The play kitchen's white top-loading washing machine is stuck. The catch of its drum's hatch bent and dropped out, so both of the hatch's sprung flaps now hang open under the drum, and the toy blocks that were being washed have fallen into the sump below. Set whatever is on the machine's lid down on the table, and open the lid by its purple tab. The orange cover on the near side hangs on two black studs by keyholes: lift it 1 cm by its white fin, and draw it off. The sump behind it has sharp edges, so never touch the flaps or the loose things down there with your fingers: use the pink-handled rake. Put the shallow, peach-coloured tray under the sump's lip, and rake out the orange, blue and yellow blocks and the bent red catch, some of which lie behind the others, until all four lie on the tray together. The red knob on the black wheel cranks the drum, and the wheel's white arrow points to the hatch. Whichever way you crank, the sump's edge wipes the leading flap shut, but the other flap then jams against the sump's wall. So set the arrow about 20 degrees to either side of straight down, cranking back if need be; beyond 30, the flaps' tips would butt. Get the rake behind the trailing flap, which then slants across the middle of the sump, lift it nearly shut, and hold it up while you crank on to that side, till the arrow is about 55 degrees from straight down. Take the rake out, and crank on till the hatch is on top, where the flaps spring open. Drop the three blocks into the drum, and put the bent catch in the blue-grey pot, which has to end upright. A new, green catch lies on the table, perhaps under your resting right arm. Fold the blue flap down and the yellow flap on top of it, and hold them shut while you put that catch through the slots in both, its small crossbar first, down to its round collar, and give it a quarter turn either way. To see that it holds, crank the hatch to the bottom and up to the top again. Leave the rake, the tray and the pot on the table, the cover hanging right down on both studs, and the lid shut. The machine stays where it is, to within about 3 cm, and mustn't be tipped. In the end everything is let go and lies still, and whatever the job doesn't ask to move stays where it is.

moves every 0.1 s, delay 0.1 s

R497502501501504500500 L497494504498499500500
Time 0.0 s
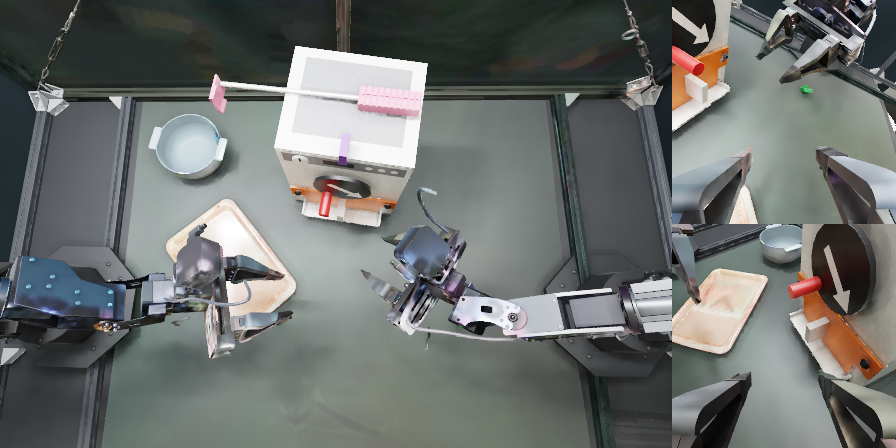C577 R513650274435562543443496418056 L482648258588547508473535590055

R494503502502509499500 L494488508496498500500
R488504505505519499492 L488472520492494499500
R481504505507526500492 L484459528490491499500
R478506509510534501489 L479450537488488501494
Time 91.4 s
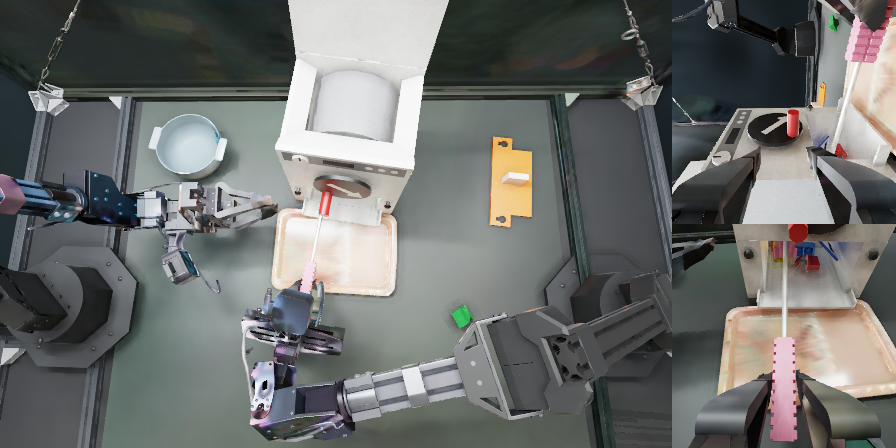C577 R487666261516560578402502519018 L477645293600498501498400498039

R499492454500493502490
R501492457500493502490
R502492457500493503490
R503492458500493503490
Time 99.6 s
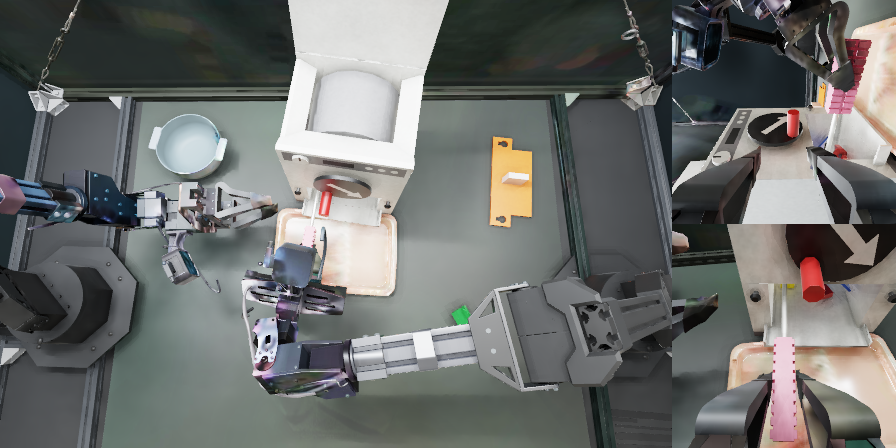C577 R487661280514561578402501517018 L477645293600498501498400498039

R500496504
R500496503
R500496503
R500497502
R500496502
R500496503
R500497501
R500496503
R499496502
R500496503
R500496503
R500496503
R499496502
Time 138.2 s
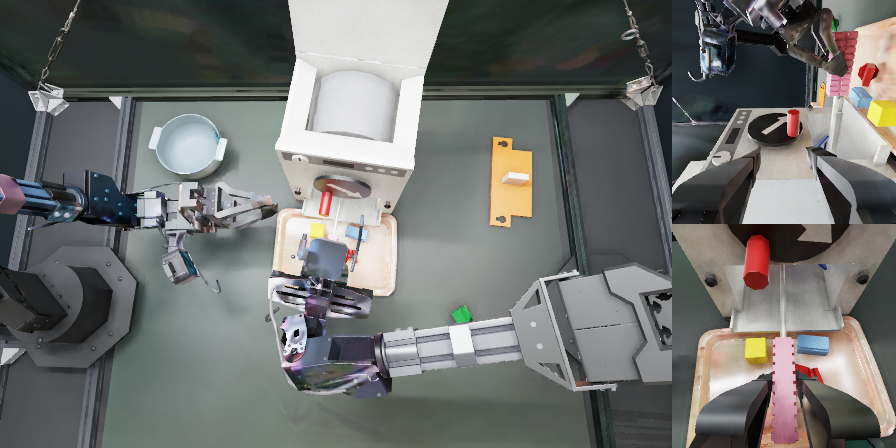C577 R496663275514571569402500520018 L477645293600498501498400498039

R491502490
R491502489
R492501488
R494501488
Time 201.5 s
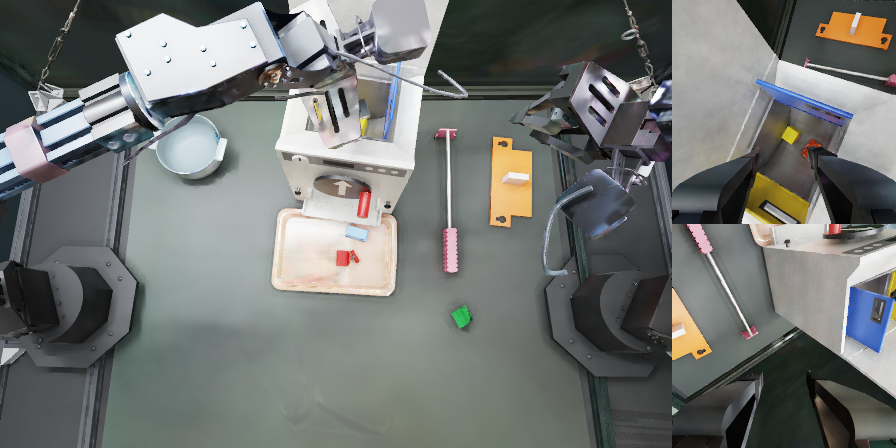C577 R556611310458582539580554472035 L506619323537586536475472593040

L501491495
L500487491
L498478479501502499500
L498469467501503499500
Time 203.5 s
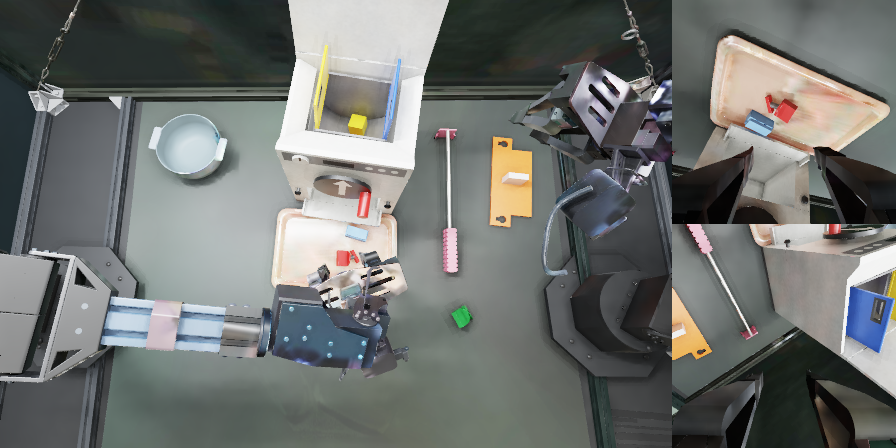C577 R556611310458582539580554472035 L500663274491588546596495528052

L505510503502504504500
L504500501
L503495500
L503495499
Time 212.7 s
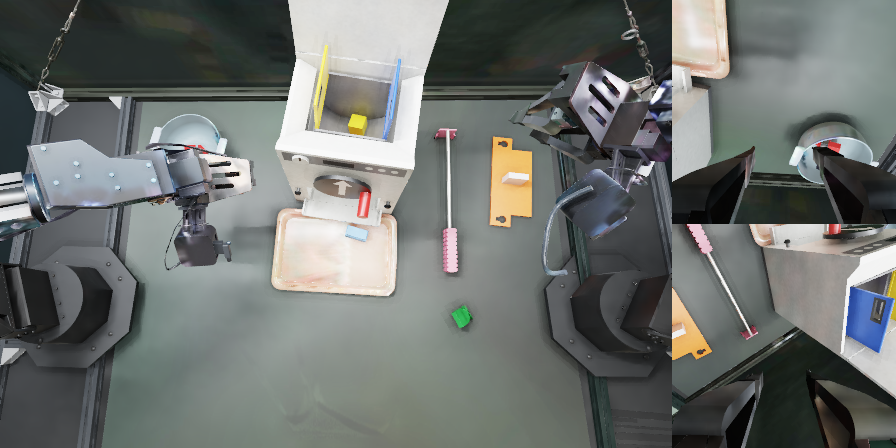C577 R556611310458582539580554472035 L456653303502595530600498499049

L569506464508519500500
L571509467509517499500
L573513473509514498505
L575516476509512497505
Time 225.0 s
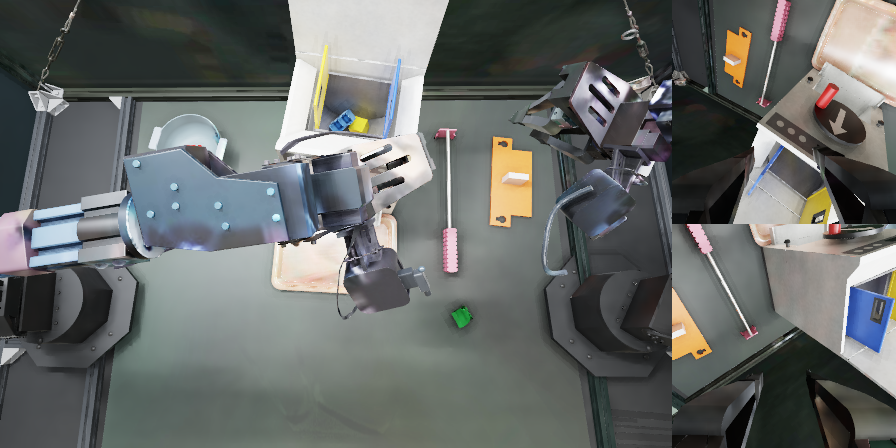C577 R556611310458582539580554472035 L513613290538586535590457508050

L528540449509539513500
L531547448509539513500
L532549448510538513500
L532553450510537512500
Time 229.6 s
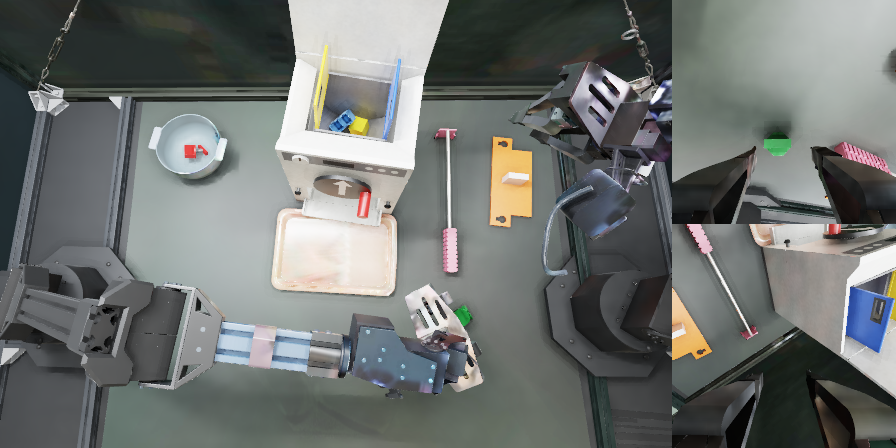C577 R556611310458582539580554472035 L550672251537591518544500410047

L507503500
L507502500
L506504500
L504502500
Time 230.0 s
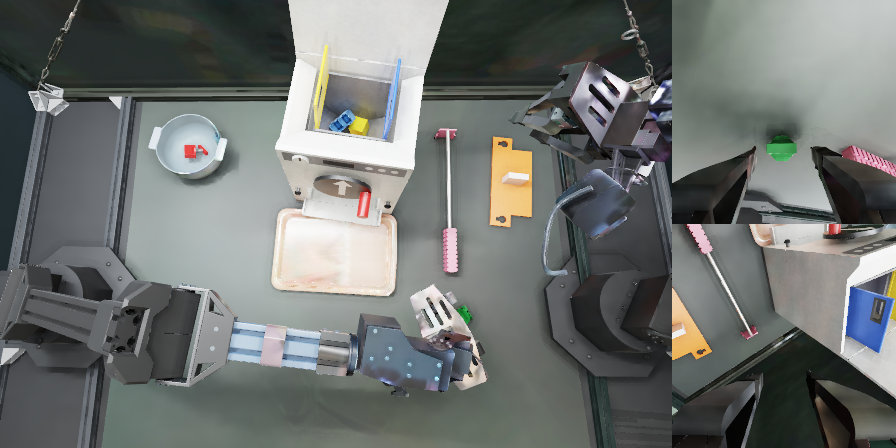C577 R556611310458582539580554472035 L551675251537591518544500410047

L504501501
L505502501
L504501500
L503500500
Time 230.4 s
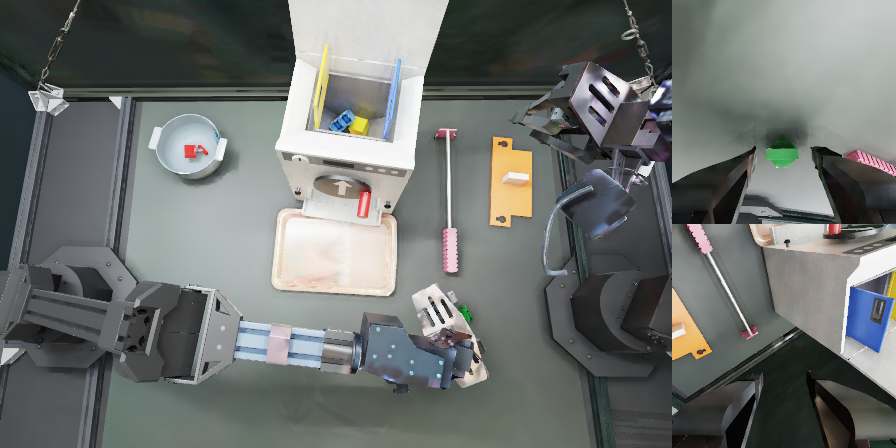C577 R556611310458582539580554472035 L552677251537591518544500410047

L503499499
L503498499
L503497498
L503495498
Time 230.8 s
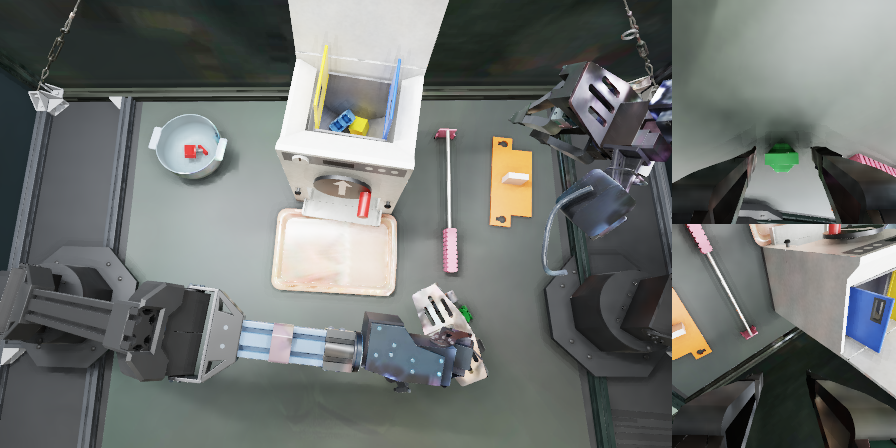C577 R556611310458582539580554472035 L553677252537591518544500410047

L502496500
L501496499
L501495500
L501496499
L501496499
L501496499
L502496499
L501496499
L501497499
L501497499
L501496499
L501497499
L501497499
L501497499
L501497499
L501497499
L501497500
L501497499
L501497499
L501498499
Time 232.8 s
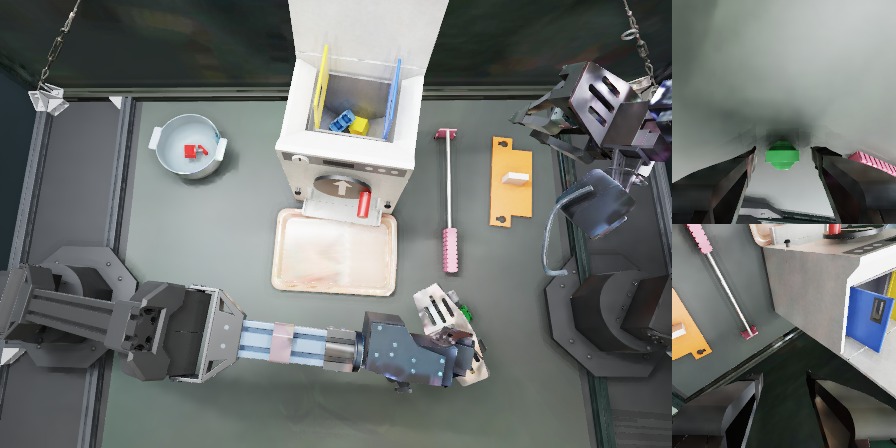C577 R556611310458582539580554472035 L553677252537591518544500410047

L501497499
L501497499
L500498499500500499460
L500499499500500499460
L500499500500499500468
L499498499500500500474
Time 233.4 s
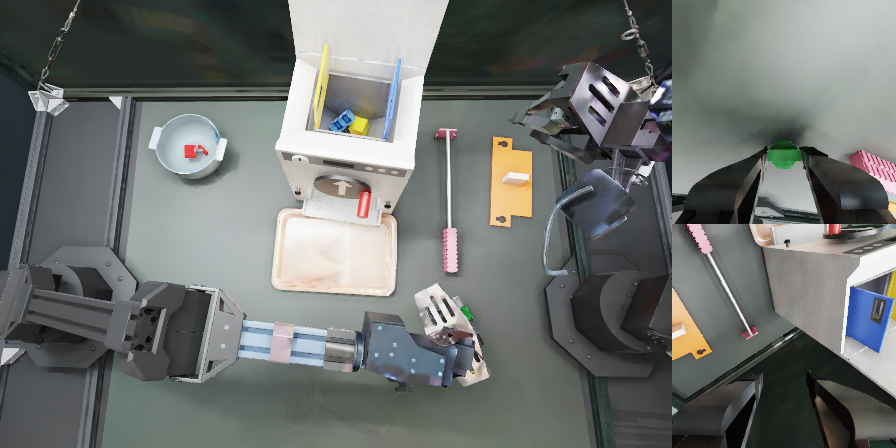C577 R556611310458582539580554472035 L553677252538591518544499410027

L499499499500500500474
L500498499500500500474
L498495498
L497492497
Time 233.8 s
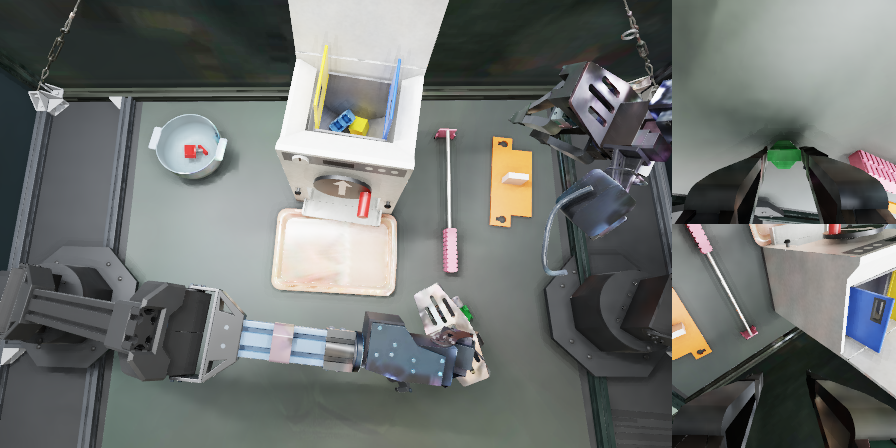C577 R556611310458582539580554472035 L553677252538591518544500410027

L494482496
L490474494
L489466493
L490460489
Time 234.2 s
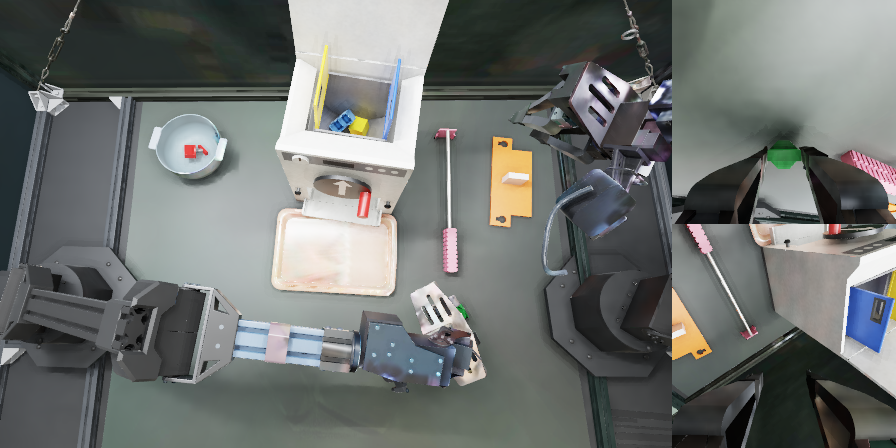C577 R556611310458582539580554472035 L550674252536592518545501410027

L492466490
L494473491
L496481493
L498486494
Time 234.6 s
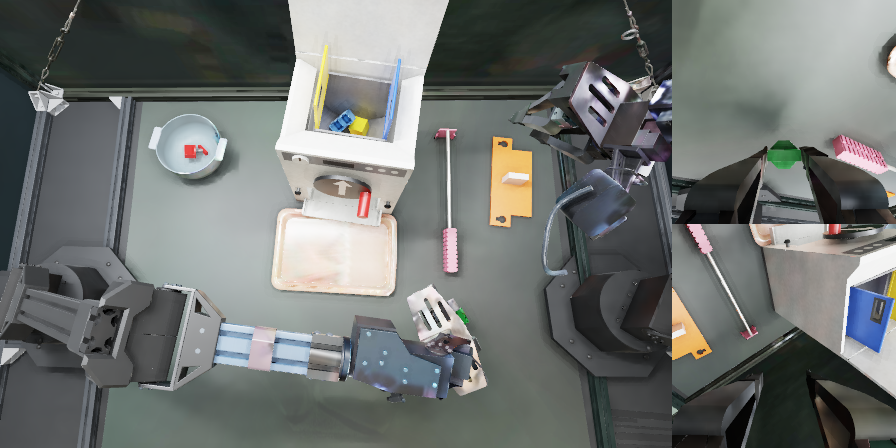C577 R556611310458582539580554472035 L548667250536591518544500410027

L499487495
L499487495
L500486495
L499487495
L500486495
L500487495
L500487495
L500487495
L500487494
L500487495
L500490495
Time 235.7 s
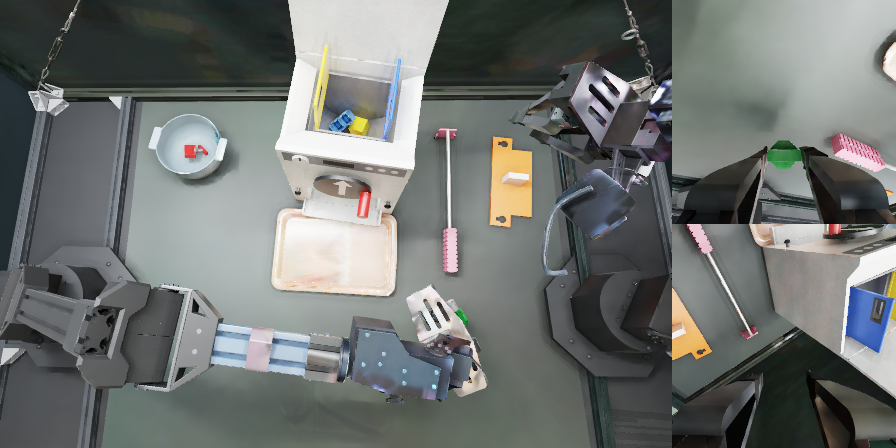C577 R556611310458582539580554472035 L548666250537591518544500410027

L499494497
L499497498
L499497499
L499497499
L499496499
L500497499
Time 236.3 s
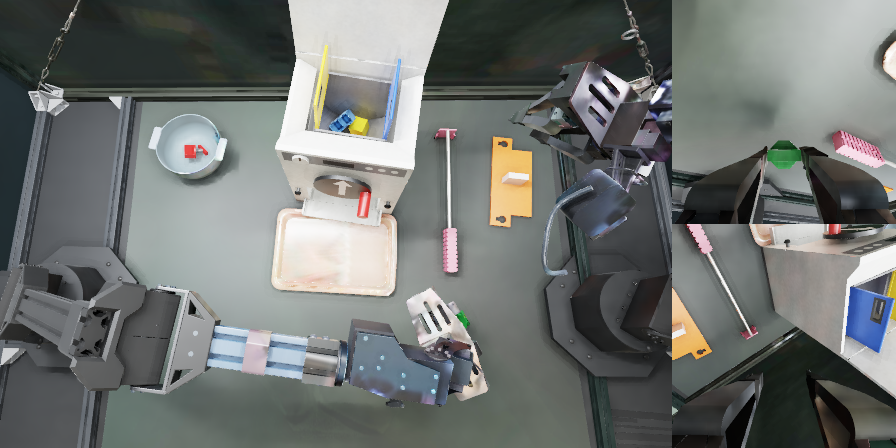C577 R556611310458582539580554472035 L548665249537591518544500410027

L500497499
L500496499
L500497499
L500497499
L500496499
L494491502498497499490
L488486504496493500490
L476472511493486500490
L465463517490480501490
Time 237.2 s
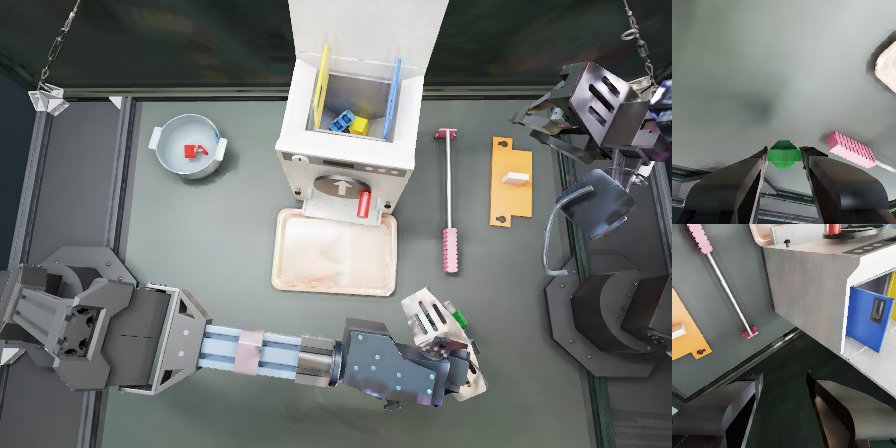C577 R556611310458582539580554472035 L544661250536592517551496414027

L457454525487474500490
L451450531484469499490
L450450535483466498490
L450451535482464498490
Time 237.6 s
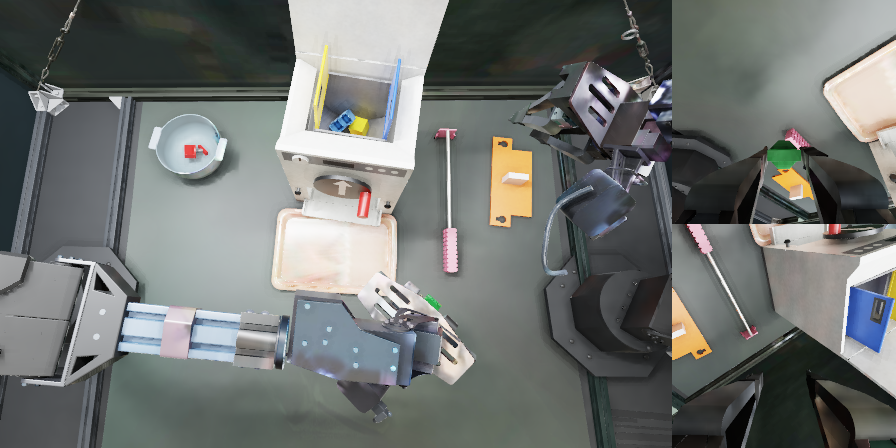C577 R556611310458582539580554472035 L528643258533594512577481439027

L452453535482463497490
L454456536482462496490
L459459536481461495490
L462462536481461495490
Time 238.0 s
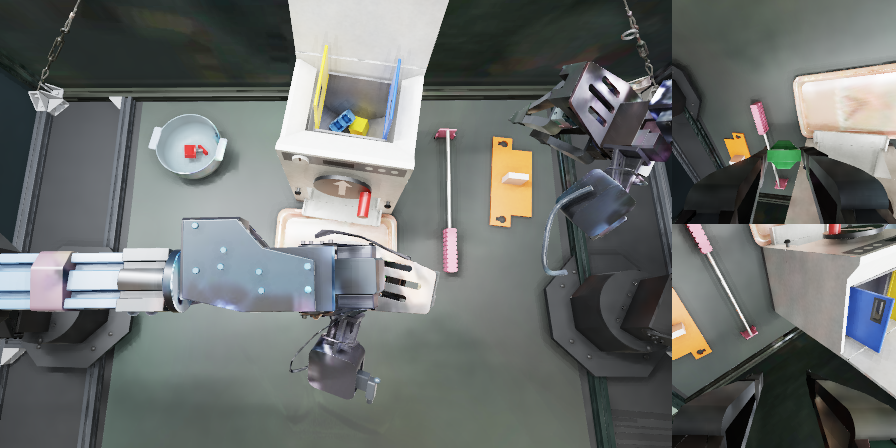C577 R556611310458582539580554472035 L511625270535594507593466487027

R494500504 L467466538481461495490
R488498508 L470468538481461495490
R473494519500501500485 L474471539481461495490
R462491527500501501485 L478473539480461495490
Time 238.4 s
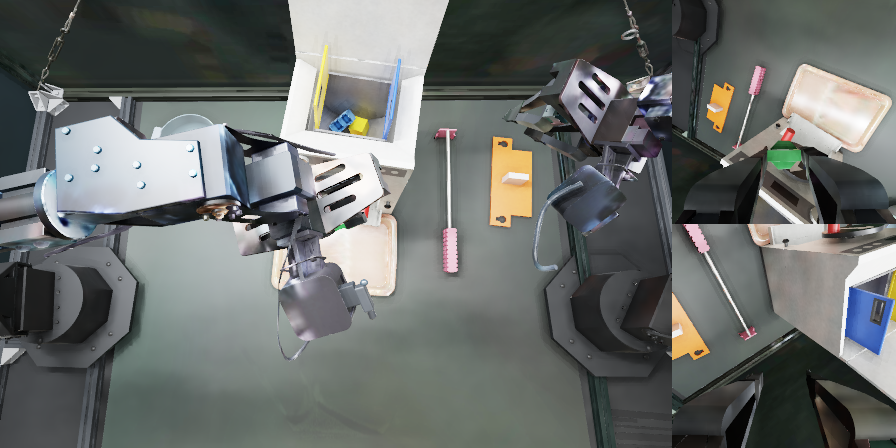C577 R552611312459583538580553472030 L499611282540591504583462541027

R452489533500501501479 L484475541480461495490
R448488536501501502486 L488474543480461494490
R452492531501501502490 L493475545480462493490
R459497526 L495476546480463493490
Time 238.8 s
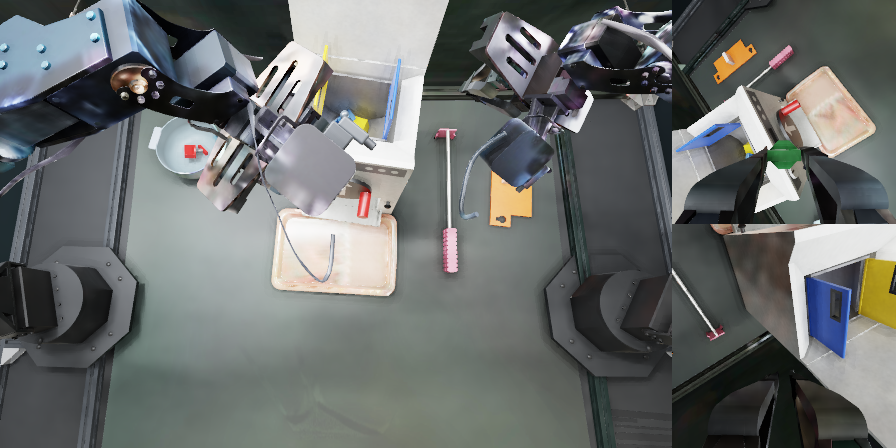C577 R535610324460583538580552471005 L493601296546589503550472582027

R469503517501500501495 L500483547483468494490
R477506510 L505494548485474496490
R485504504 L508506545489484498490
R489500500 L510512543493491499490
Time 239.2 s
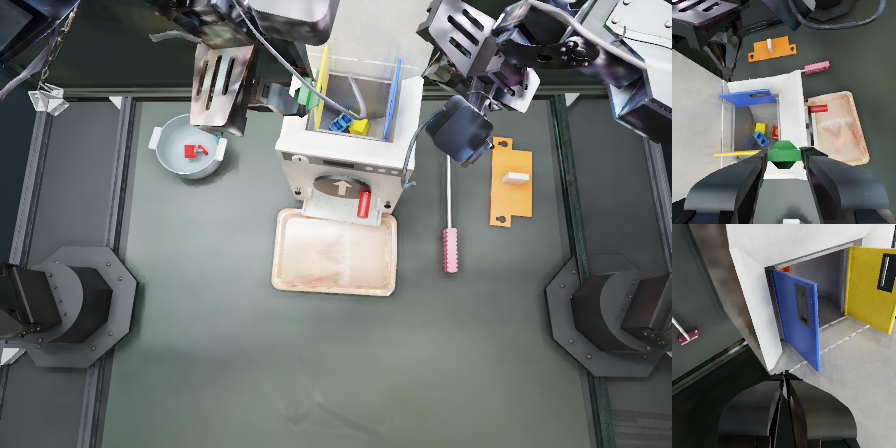C577 R527614329461584538581551470000 L492594310552586504518485597027

R492496498 L509514532496496501490
R495495498 L508514524497498501490
R496493497 L507511514
R497493497 L506510509
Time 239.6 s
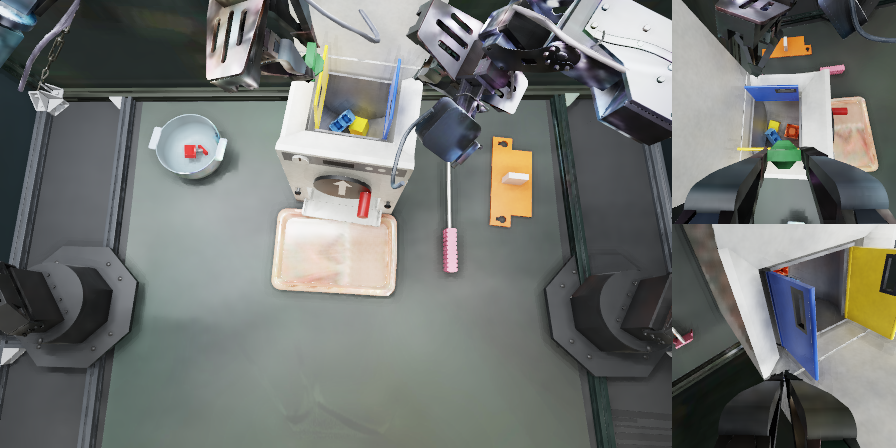C577 R526615330461584538580552471000 L494596318552586504514488598027

R497491498 L505510507
R497493497 L505510506
R498492497 L505510506
R498492497 L504510506
R498492497 L504510506
R497492497 L504510506
R497493497 L504510506
R498493498 L504509506
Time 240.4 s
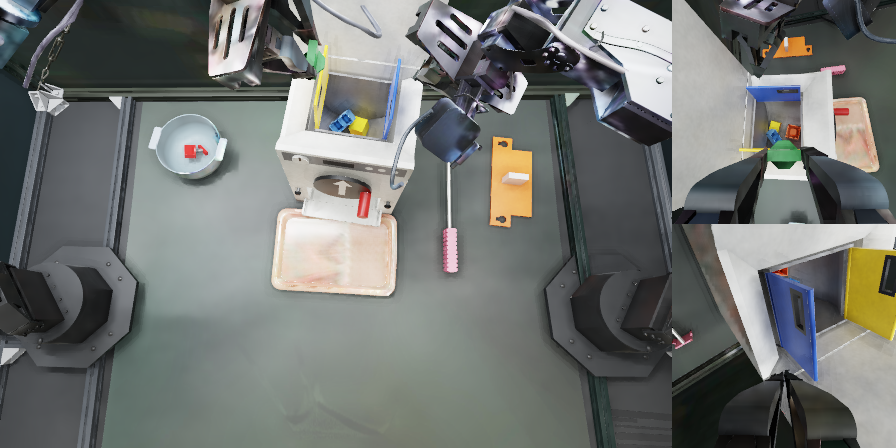C577 R525615329460583538581552471000 L494596319551586503514488598027

R498494498 L503507505
R499493499 L502504503
R499493499 L503503501
R499493498 L503503501
R499494499 L502503502
R498493498 L502503502
R498493499 L502503501
R499493499 L502502502
R499494498 L502503502
R498494498 L502503502
R499494499 L502503501
R499494499 L502503501
R499493499 L502503502
R497494499 L502503502
R495495498 L502503501
R489496499 L502503501
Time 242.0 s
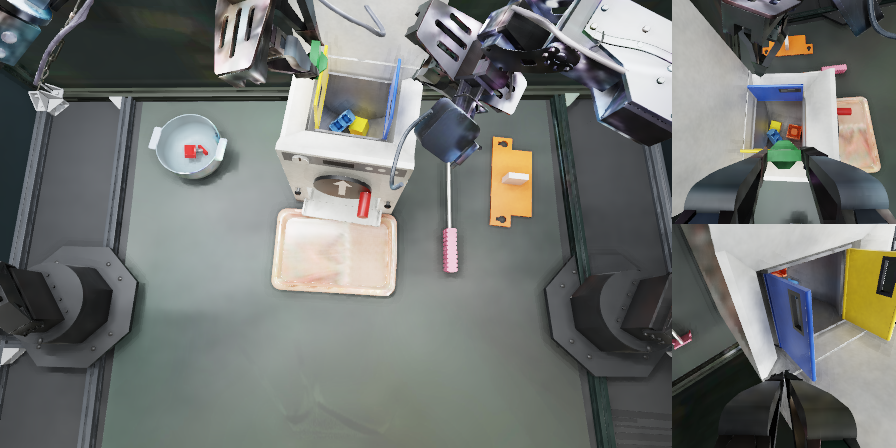C577 R525615330460583539580552471000 L494597319551586503514489598027

R484497499 L502503501
R481498500 L502503501
R481499501 L502503501
R480500501 L502503501
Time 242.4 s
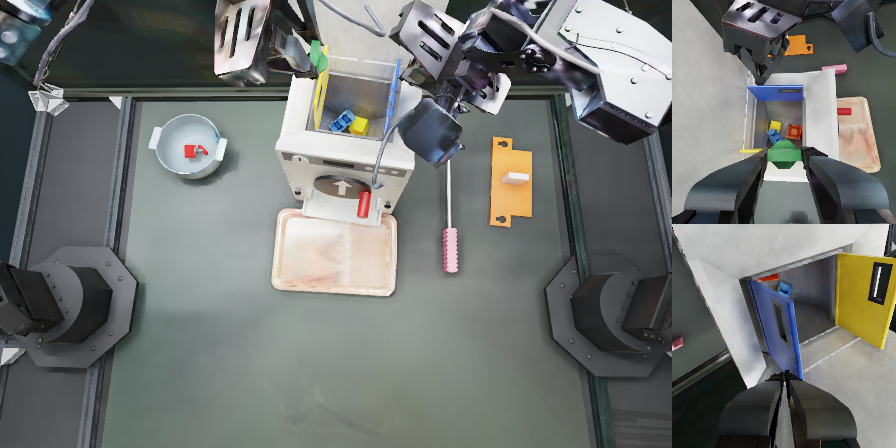C577 R520616330460583539580552471000 L494597319551586503514489598027

R481503501 L502503502
R484507499 L502503501
R487509499 L502503501
R491510499 L501502501
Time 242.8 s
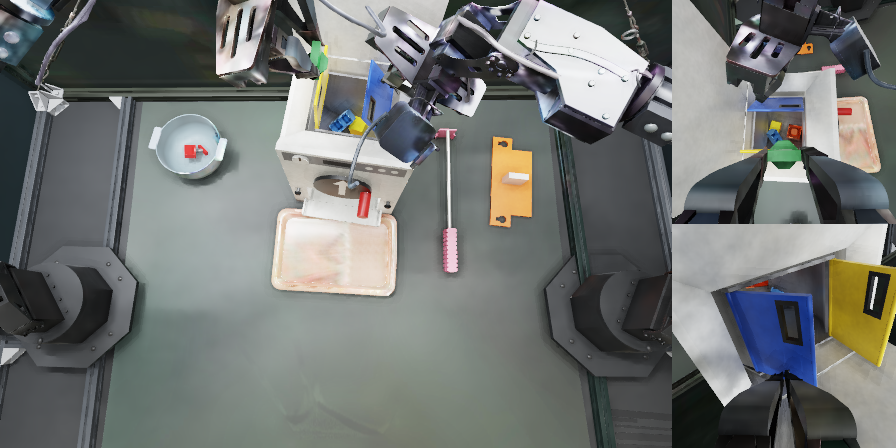C577 R514619331460583539580552471000 L495598320551586503514489598027

R496512498
R500512497
R501509496 L500502502
R501505497 L501501501
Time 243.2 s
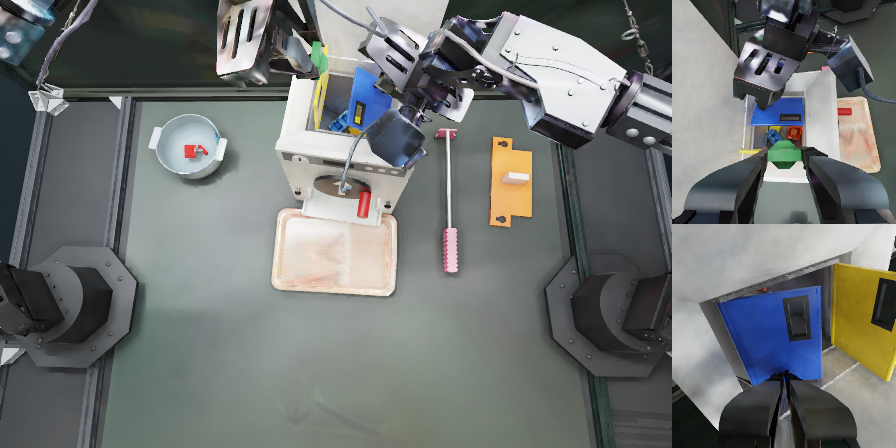C577 R513623331459582539580553471000 L495598320551586502514489598027

R501501497
R501501497
R501501497
R501499498
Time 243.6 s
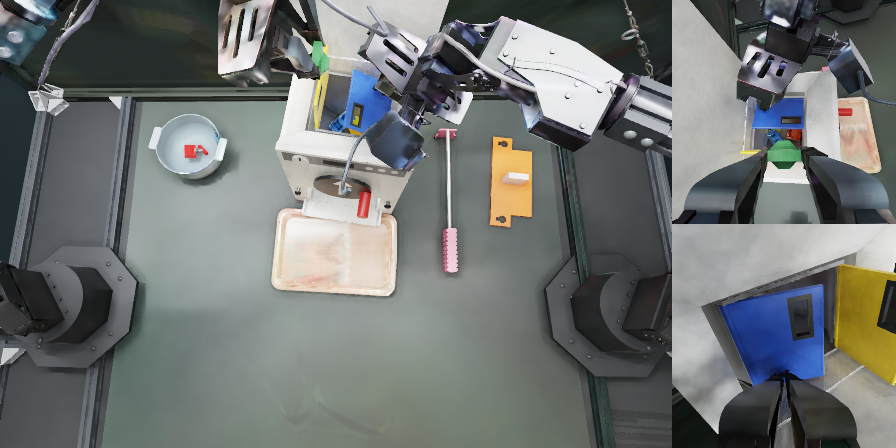C577 R513624331459583539580553471000 L495598320551586502514489598027

R501499497
R501500497
R501499497
R501499497
R501499497
R501499497
R501499497
R500500497
R501500498
R501499498
R501500498
R501499498
R500499497
R500498498
R500498498 L498503500
R501499497 L497504499
R500498498 L492510499501500502490
R501498498 L489512498
R501498498 L488512497501500501490
R501498498 L488514498
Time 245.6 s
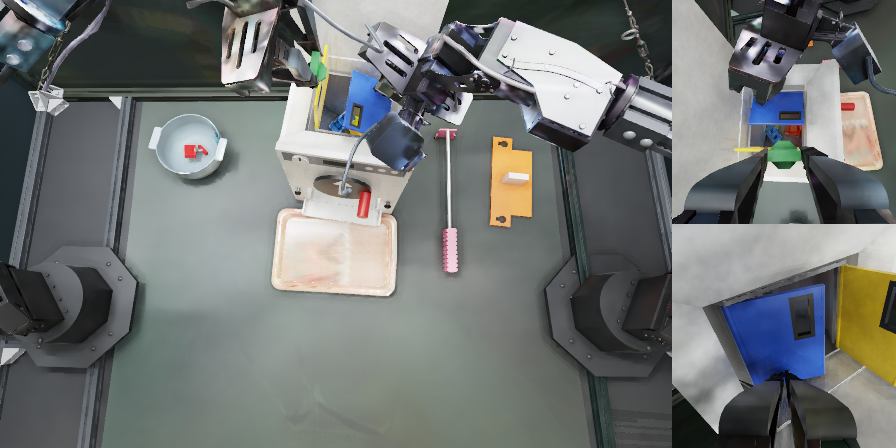C577 R513624331459583539580553471000 L493604320549587502514490598027

R500498498 L493517498
R500499497 L499518498
R500499498 L506515496
R500499498 L511512495
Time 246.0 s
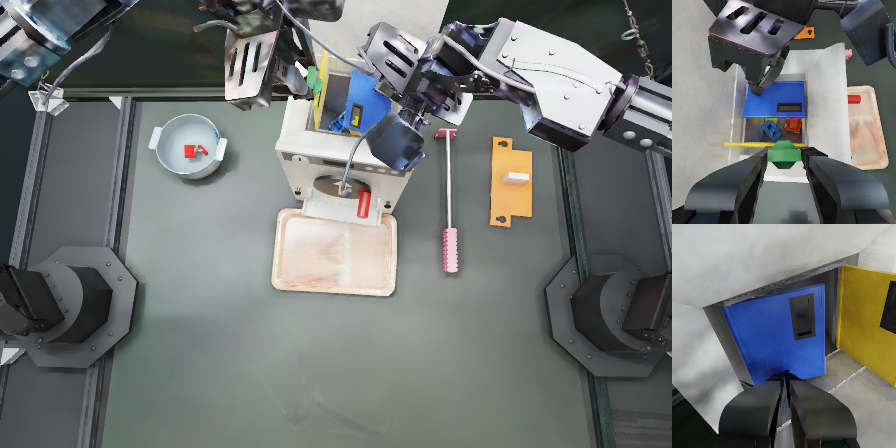C577 R513624331459583539580553471000 L493610321549587503513489599027

R500498498 L516511493
R500497498 L519518492
R500499498 L517522493
R500497498 L514523494
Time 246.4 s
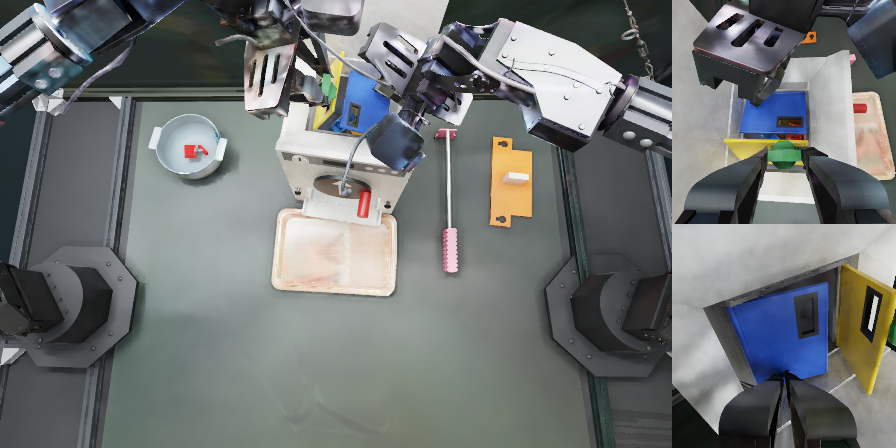C577 R513624331459583539580553471000 L498614319550587503514488598027

R501498498 L511523495
R501499498 L509523495
R500498498 L507520495
R500498499 L505516495
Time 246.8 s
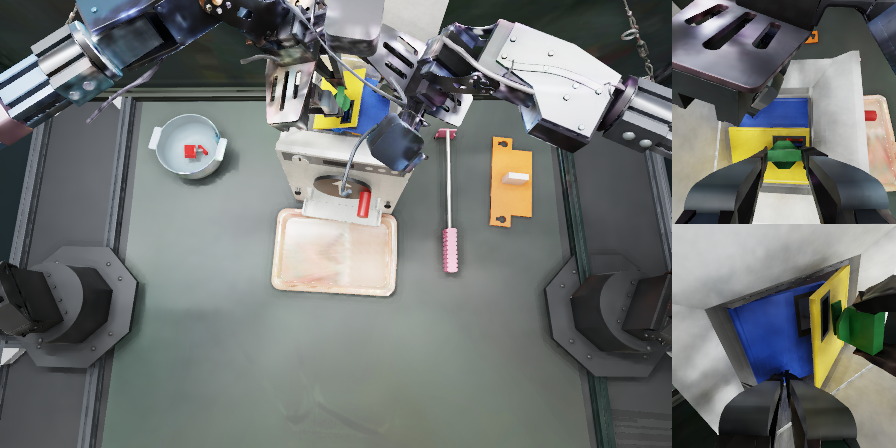C577 R513624331460583539580553471000 L502620319550586504514488598027

R500497499 L503510495
R500497499 L501507495
R500497499 L501505495
R500497499 L500506495
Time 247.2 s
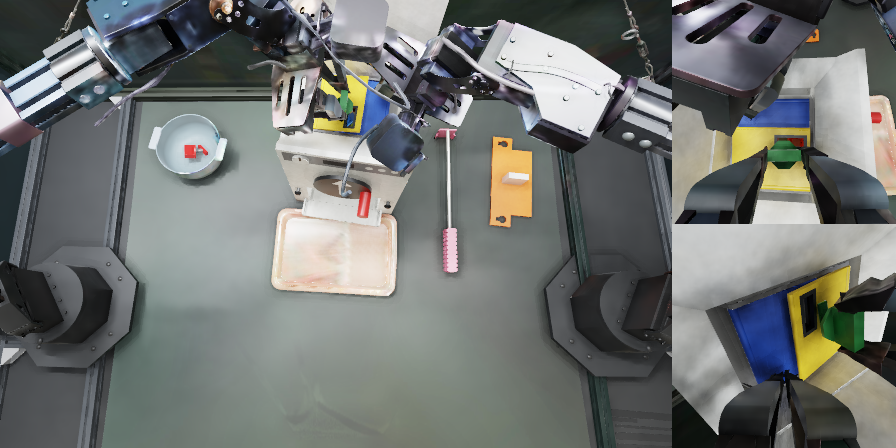C577 R513624331459583539580553471000 L502621319550587503514488598027

R500496500 L500504495
R500497500 L500503497
L500501497
L500503497
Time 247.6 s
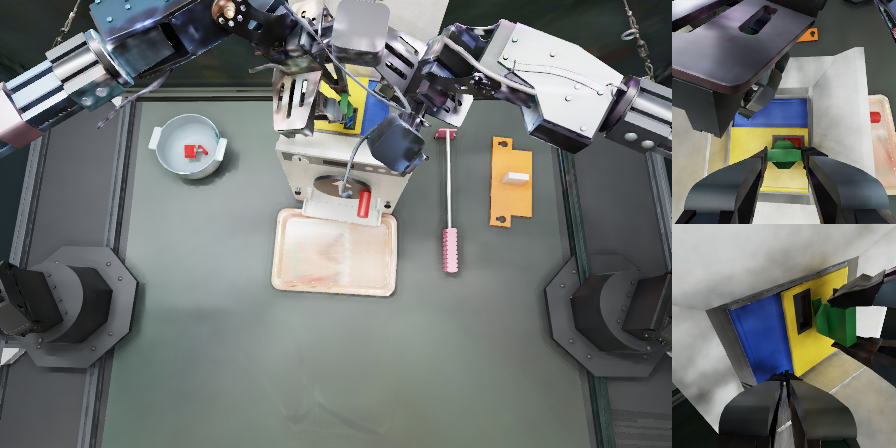C577 R513623331459582539580553472000 L502622319550587503514488598027

L501501497
L500501497
L500502497
L501501497
L500502496
L500502497
L500502497
L500501497
L501502497
L502503497
L503503497
L504504498
L505503498
L506503498
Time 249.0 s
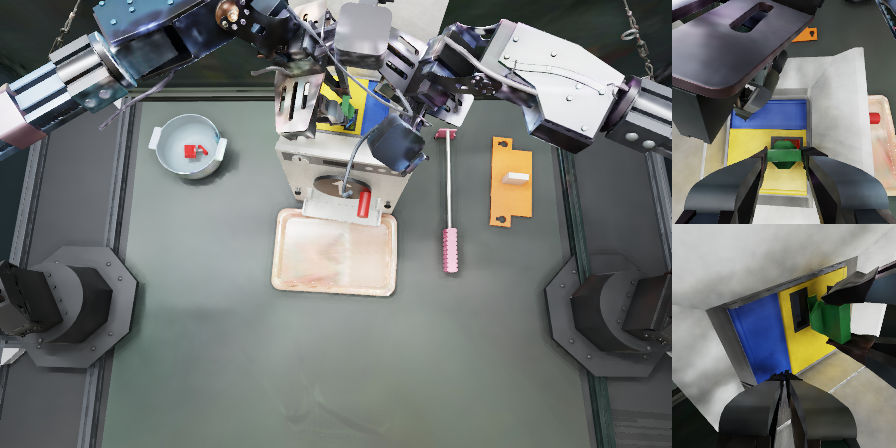C577 R513623331459582539580553472000 L503622318549587503514489598027

L506502497
L506502497
L506503497
L506503497
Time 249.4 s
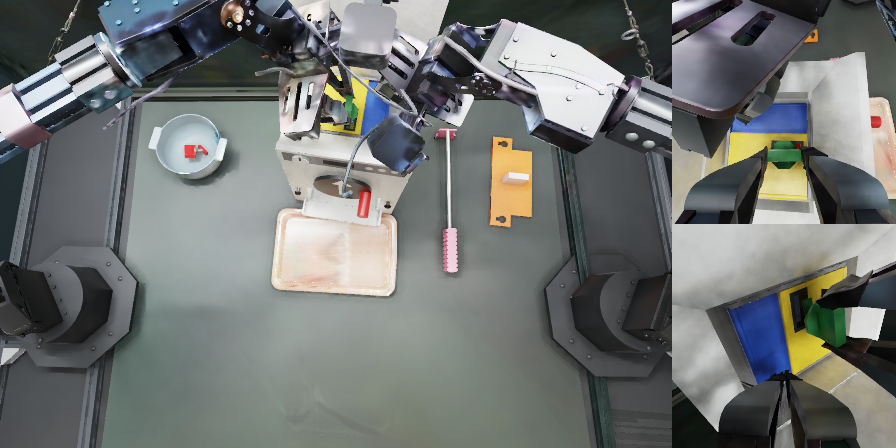C577 R513623331459582539580553472000 L504622318550587503514489598027

L505503497
L504502497
L502499500
L502498500
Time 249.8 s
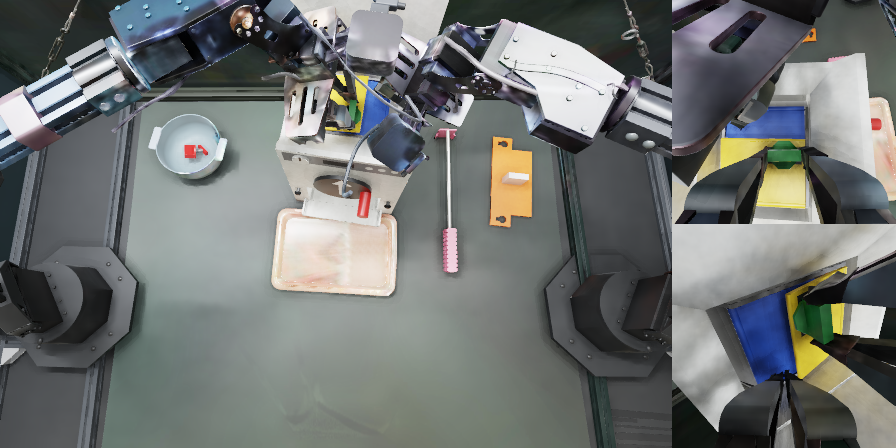C577 R513623331459582539580553472000 L505624318549587502514489598027

L501497500
L501499499
L500500498
L500500497
L500501496
L499500496
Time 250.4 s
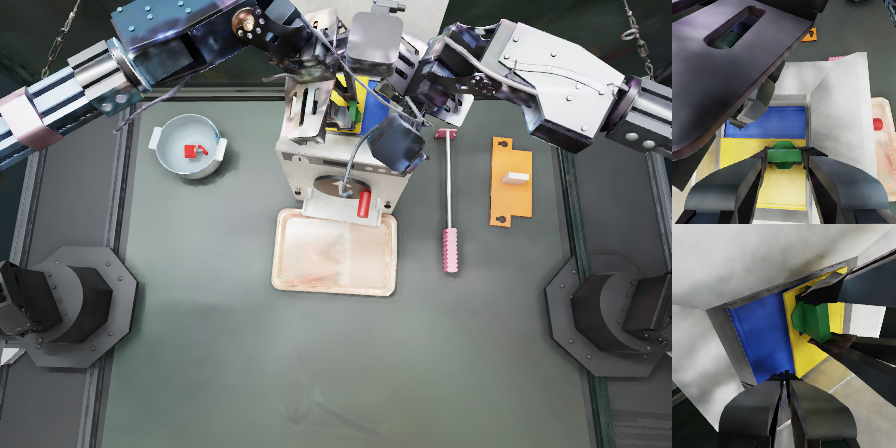C577 R513623331459582539580553472000 L505625317549587503514489598027

L499499495
L499498495
L498496495
L498496495
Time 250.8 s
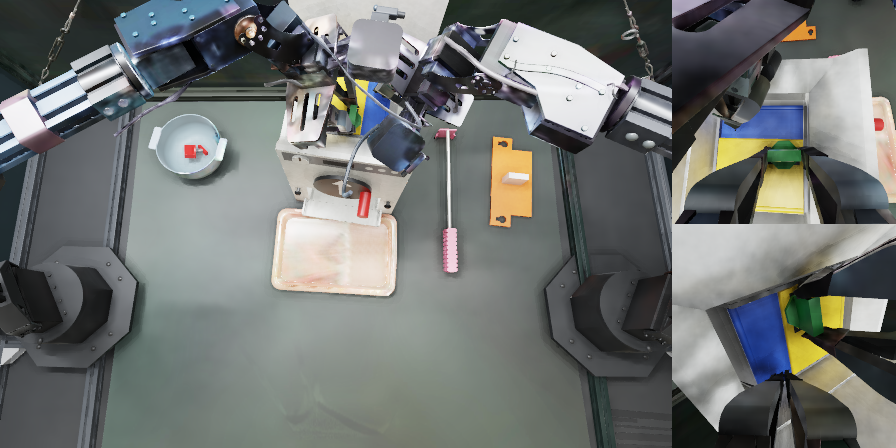C577 R513623331459582539580553472000 L505626317549587503514489598027

L498496495
L499497495
L499496496
L499497495
L499497496
L499497495
L499496496
L499497495
L499497496
L499497495
L499497496
L499497495
L499497495
R502497498 L499498496
R504495497 L499498497
R507487493 L499501498
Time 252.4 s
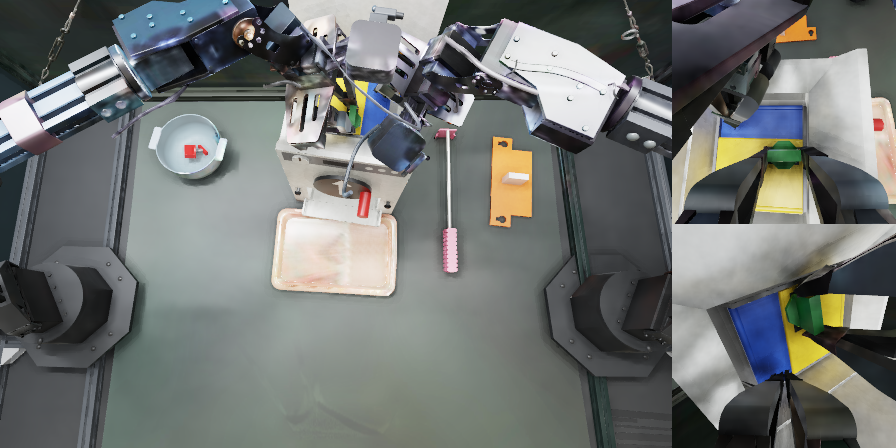C577 R514623331459582539580553471000 L505626317549587503514489598027

R506489494 L499501498
R503495495 L498500499
R500500496 L498500498
R499501497 L498500498
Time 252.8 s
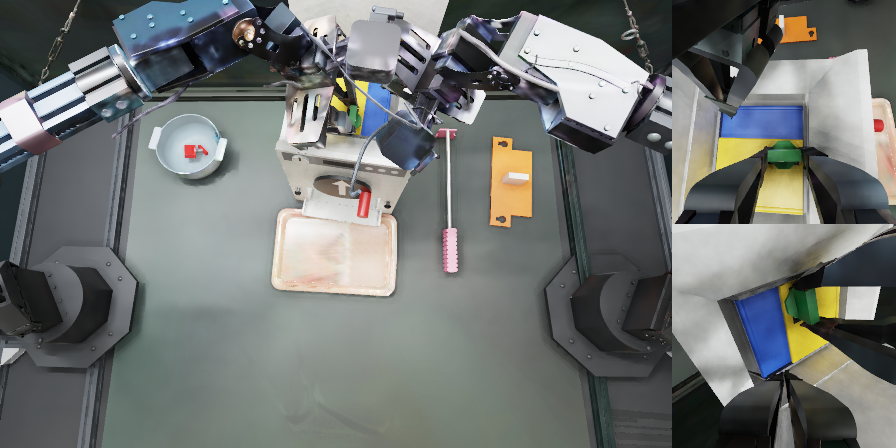C577 R516620330459582540579553471000 L505626317549587503513489598027

R499502497 L498500498
R499502497 L498500498
R499502497 L498500498
R499501497 L498500498
R499502497 L499501498
R499501497
